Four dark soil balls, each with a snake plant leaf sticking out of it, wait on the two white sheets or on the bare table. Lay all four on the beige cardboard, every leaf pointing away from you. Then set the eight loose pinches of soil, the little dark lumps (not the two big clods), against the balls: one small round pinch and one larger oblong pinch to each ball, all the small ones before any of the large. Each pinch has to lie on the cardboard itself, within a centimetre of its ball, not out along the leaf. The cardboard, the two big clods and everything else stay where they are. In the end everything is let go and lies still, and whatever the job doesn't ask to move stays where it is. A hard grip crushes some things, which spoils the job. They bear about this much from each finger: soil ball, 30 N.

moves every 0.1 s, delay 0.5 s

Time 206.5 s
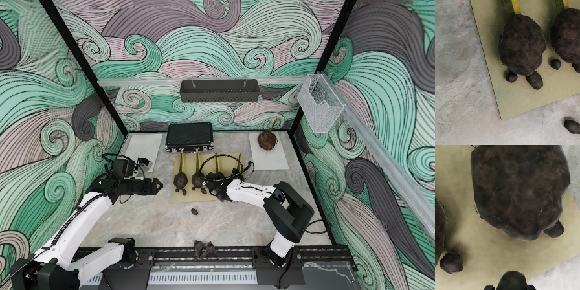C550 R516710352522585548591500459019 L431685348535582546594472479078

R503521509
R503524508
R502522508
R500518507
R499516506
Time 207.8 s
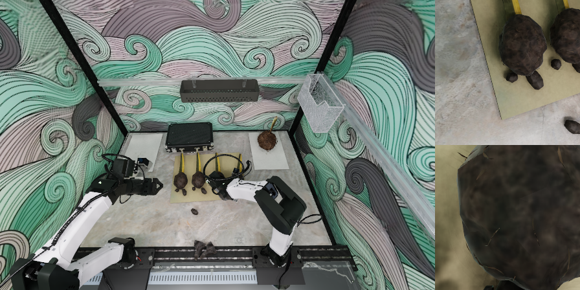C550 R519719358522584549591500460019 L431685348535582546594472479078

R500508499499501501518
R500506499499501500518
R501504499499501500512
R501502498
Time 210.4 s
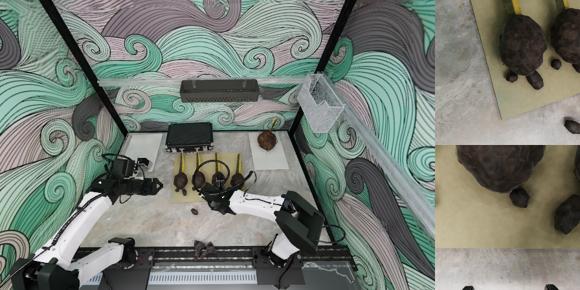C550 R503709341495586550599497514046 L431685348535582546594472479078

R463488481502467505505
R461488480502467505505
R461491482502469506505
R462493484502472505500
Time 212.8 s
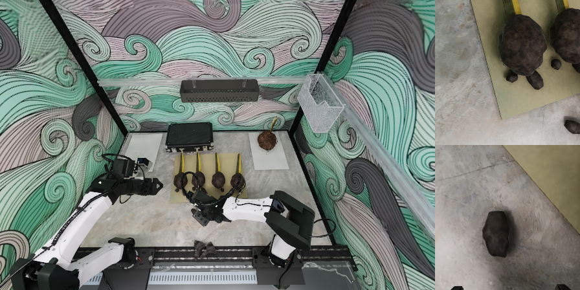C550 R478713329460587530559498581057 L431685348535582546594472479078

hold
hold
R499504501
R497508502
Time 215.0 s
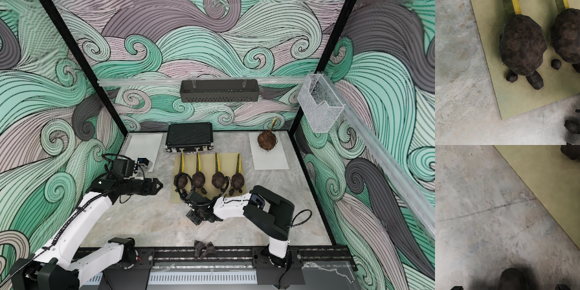C550 R469722332456585530556500583055 L431685348535582546594472479078

R502502500500500499490
R502502500500500500490
R501502500500500500490
R501502499499500500490
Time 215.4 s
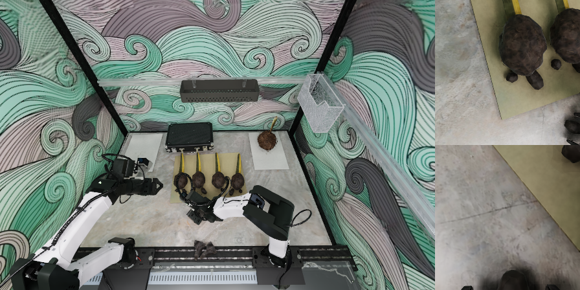C550 R469722332456585530556500583042 L431685348535582546594472479078

R502502498499500499490
R502502499499500499490
R502502498499500499490
R502502499499500499491
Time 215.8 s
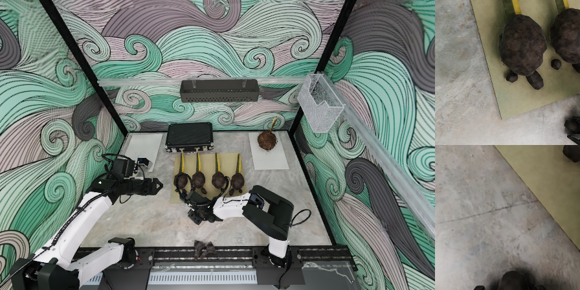C550 R469722332456584530556500583027 L431685348535582546594472479078

R503502499499500499492
R503502499500501499495
R503502499500500499495
R503502499500500499505
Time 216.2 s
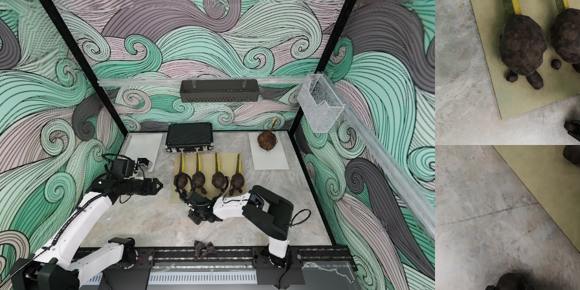C550 R469722332455584530556500583016 L431685348535582546594472479078

R503502499
R502502498
R502502499
R502502499
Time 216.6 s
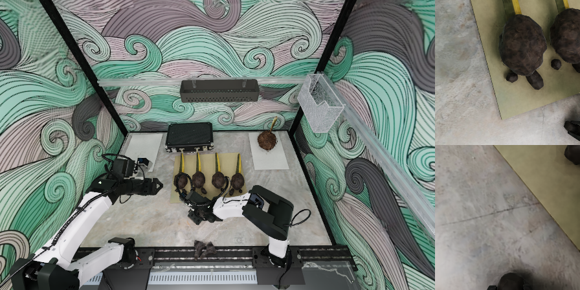C550 R469722332455584530556500583016 L431685348535582546594472479078

R502502499
R502502498
R502502499
R502500499
R502498499
R503482500499503499500
R505466501499506499500
R508460505499514500500
R508458512501522502500
R507462518503527504500
R508468519503530504500
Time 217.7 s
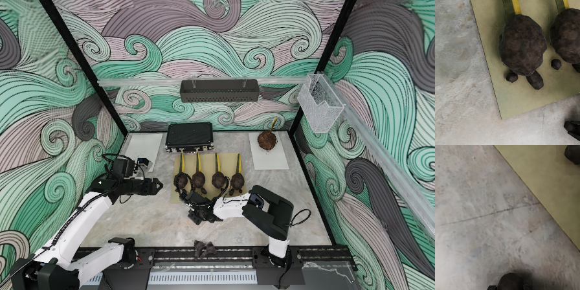C550 R469722332455584530556500583016 L431685348535582546594472479078

R508471519504531505500
R507470519504531505500
R506469520505531506500
R506470520506532506500
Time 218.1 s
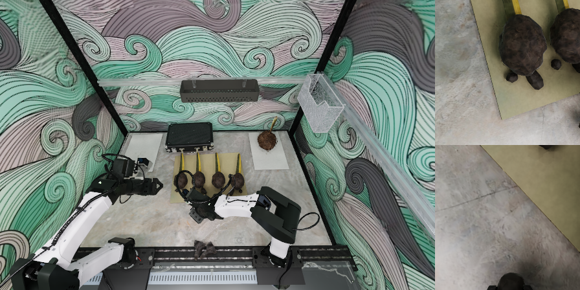C550 R474716333464588533567499574016 L431685348535582546594472479078

R507473519506532506500
R509476519505532505500
R510479519505532504500
R511483519505532503500
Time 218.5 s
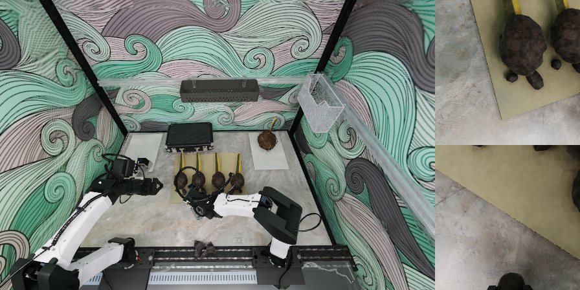C550 R479714336477588541585498553016 L431685348535582546594472479078

R513485519505532502500
R515486519505533502500
R516486520505533502500
R518486522505533502500
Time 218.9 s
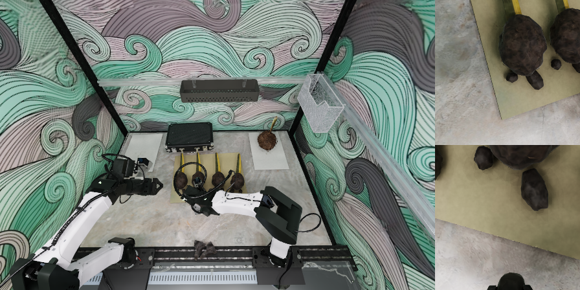C550 R482709340488587547596499528016 L431685348535582546594472479078

R519489523505532501500
R518492521505529501500
R514493518505524501500
R510495515505518500500
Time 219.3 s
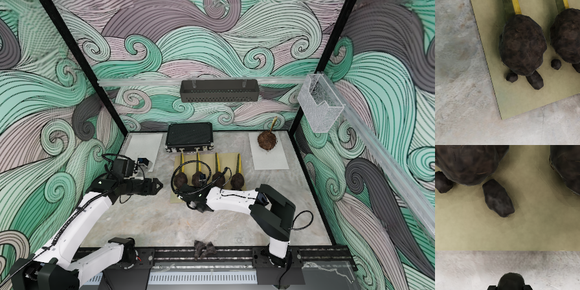C550 R486708343501587549600498500016 L431685348535582546594472479078

R506495513506513500500
R504495513506510501500
R503496514506508501500
R503496515506508501500
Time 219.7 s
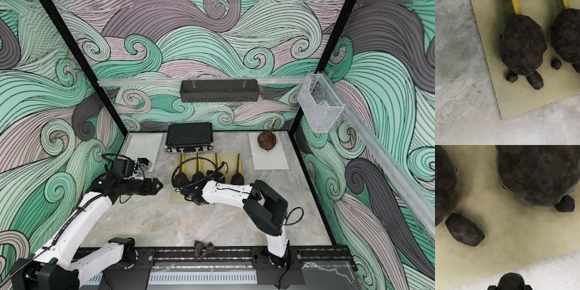C550 R491709348515587547596498473016 L431685348535582546594472479078

R502497514506506500500
R500496513506505500500
R498493512506504501500
R498491512506503501500
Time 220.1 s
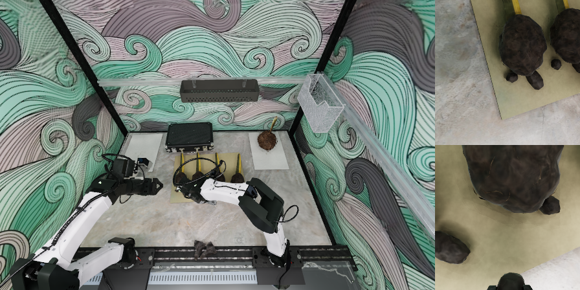C550 R492710349519587545593498465016 L431685348535582546594472479078

R497490512506503501500
R497490512506503501500
R497490511506503501500
R498491510505502501500
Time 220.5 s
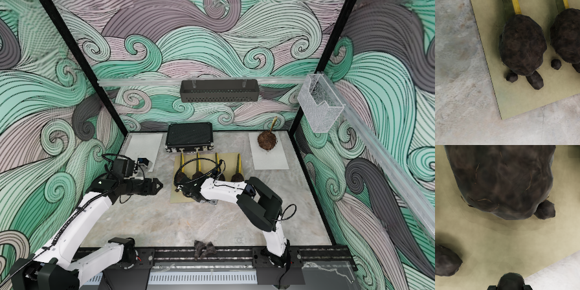C550 R494712350521587544592497462016 L431685348535582546594472479078

R499494507504501501500
R499497504
R499498502
hold
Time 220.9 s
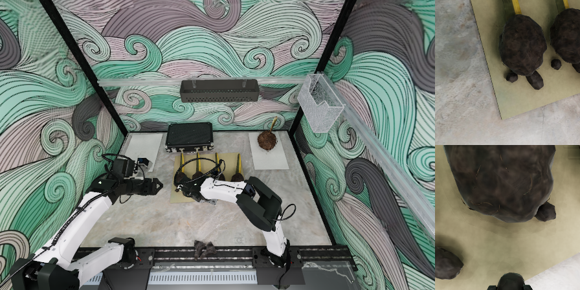C550 R493711351521586546592498460016 L431685348535582546594472479078

hold
hold
hold
R501503501499497500500
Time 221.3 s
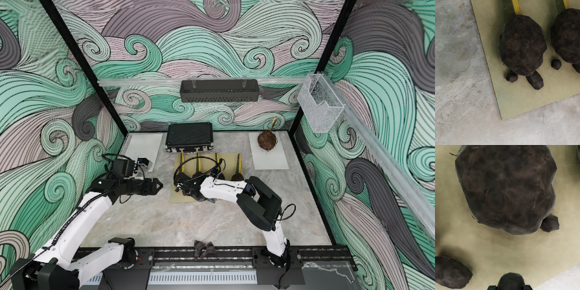C550 R493710353522585548591500459016 L431685348535582546594472479078

R503506503499495500500
R506511505499490499500
R508514505499486499500
R505512505499484500500
R499507507500484502500
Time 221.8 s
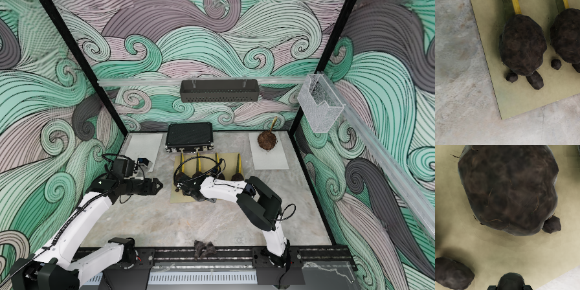C550 R493710353521585549591501459016 L431685348535582546594472479078

R493505508500486504500
R493506507500489504500
R494507506499492504500
R495508504499494503500
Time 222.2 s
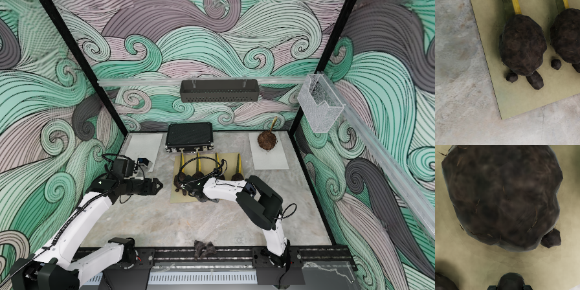C550 R497716355521584550594497467016 L431685348535582546594472479078

R496508503499495503500
R497510501498496502500
R498510500498497501500
R499510500498497501500
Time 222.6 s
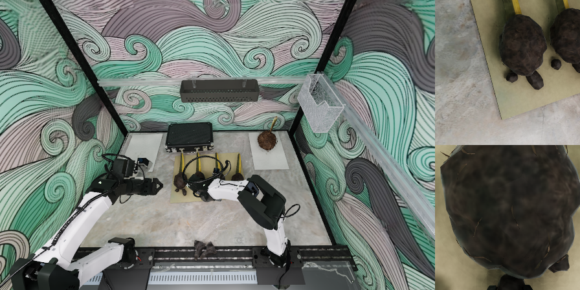C550 R497718358515584552597498475016 L431685348535582546594472479078

R499509500498498501500
R499509500
R499509500
R499509499
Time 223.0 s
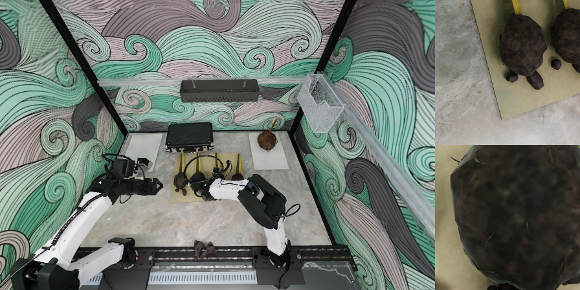C550 R496719359513584553597500477016 L431685348535582546594472479078

R499509499498498500522
R499508499498498500522
R501506499499499500514
R503503498
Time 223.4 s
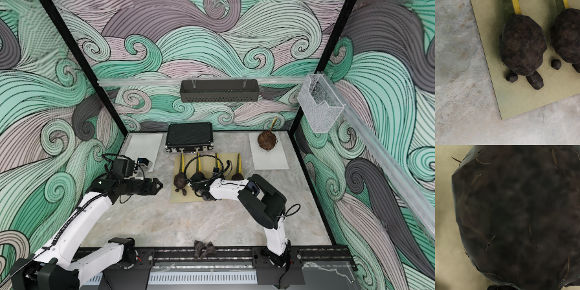C550 R496719359512584553597500477016 L431685348535582546594472479078

R503501498
R501500498
hold
hold
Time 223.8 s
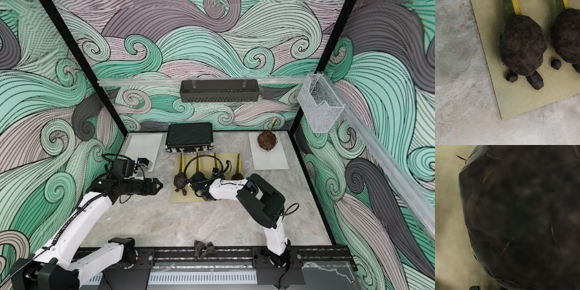C550 R495721360510585552598501479036 L431685348535582546594472479078

R499495496
R499491493
R499474484500499500500
R498457476500498501500
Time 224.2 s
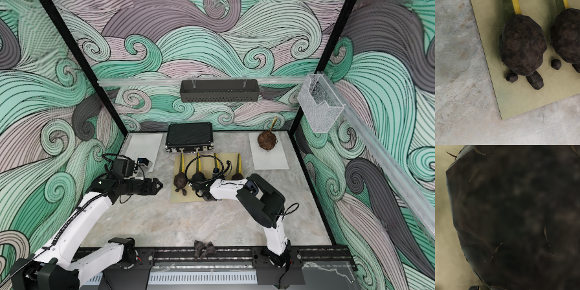C550 R496721360511585552598501479036 L431685348535582546594472479079

R508442474501494503506
R520435477502490505506
R538442483502487506514
R548452486500483504511
R549459489499481503518
R544461490499479503513
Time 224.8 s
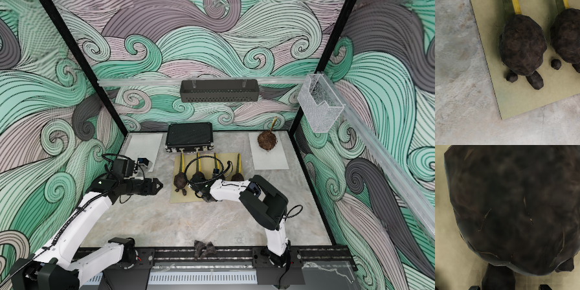C550 R496714355510585551598500482039 L431685348535582546594472479079

R534467490498479503518
R526473489498481502511
R515483489497484501509
R508489489497487501500
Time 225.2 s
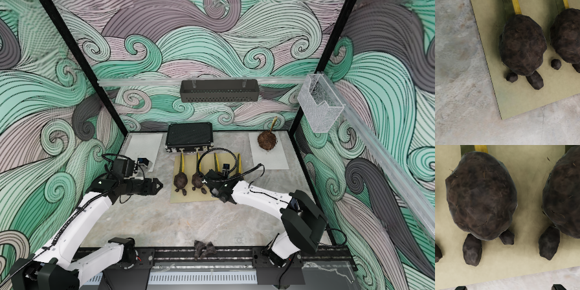C550 R512696351499584554599507492058 L431685348535582546594472479079

R501492491498491501500
R497492494500494502500
R495491497501496503500
R495490498502497503500
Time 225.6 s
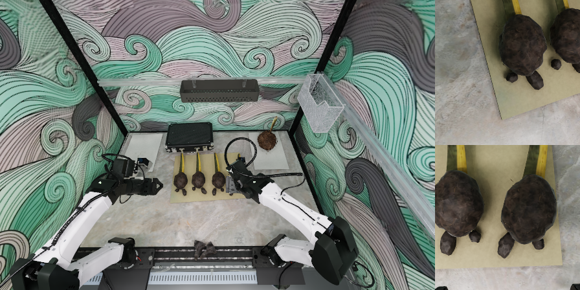C550 R524687350489584553599509505076 L431685348535582546594472479079

R495490499503498503500
R495490500503498503500
R496491500503499503500
R497493501
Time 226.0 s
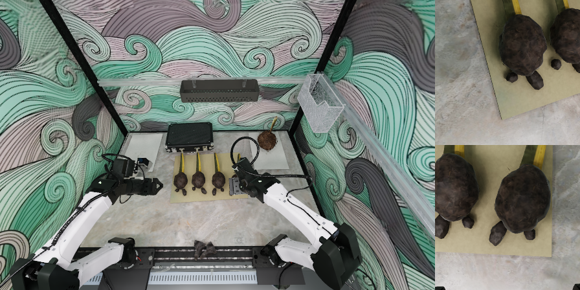C550 R525687348488586550599508511078 L431685348535582546594472479079

R497496501
R498497502
R498497502
R498497502
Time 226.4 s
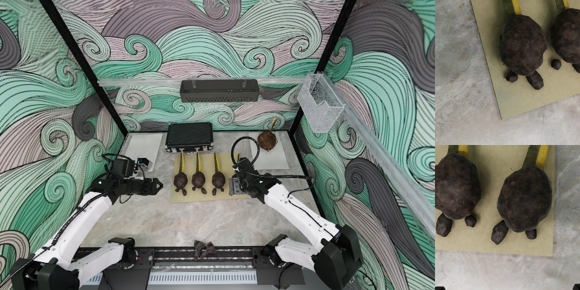C550 R525686348486585551599509512078 L431685348535582546594472479079

R498497502
R498497502
R499498502
R499499501
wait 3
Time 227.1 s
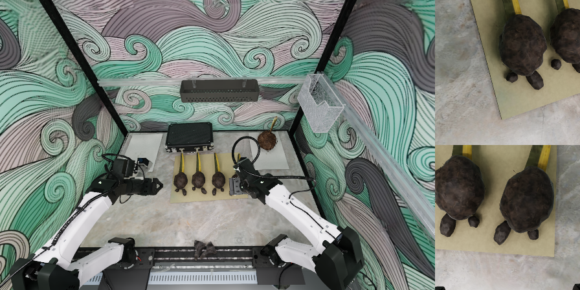C550 R525685348485585551599510512078 L431685348535582546594472479079

hold
hold
hold
hold
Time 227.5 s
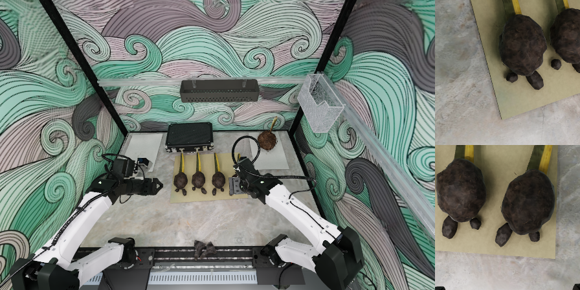C550 R524685348485584552599511512078 L431685348535582546594472479079

hold
hold
hold
hold
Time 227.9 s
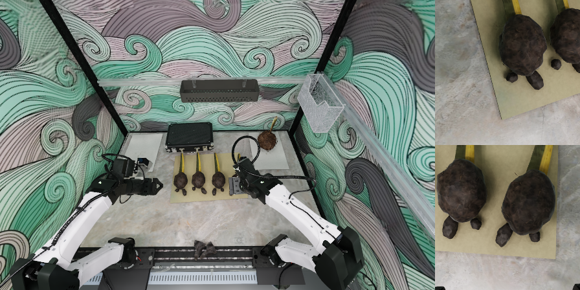C550 R524685348484584552599511512078 L431685348535582546594472479079

hold
hold
